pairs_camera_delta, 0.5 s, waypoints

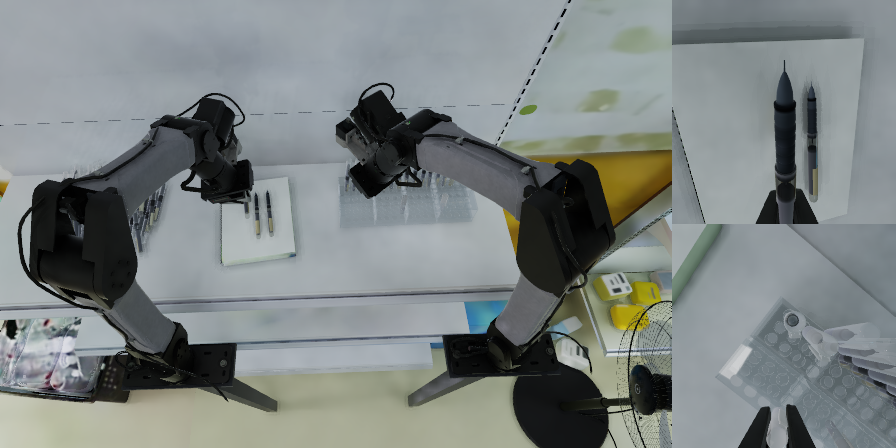R 60 -85 838, -24 18 95, 76 -58 30, 11. L -193 -56 867, 24 34 91, 96 -20 -18, 9. Camera 831, -2 -46 -89

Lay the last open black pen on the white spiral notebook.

R: position x=+5 y=+10 z=+18 rotation rx=-0.8 ry=+0.8 rz=-1.4 grip=-11 | L: position x=-13 y=+39 z=+15 rotation rx=-8.8 ry=-0.6 rz=+0.5 grip=-9
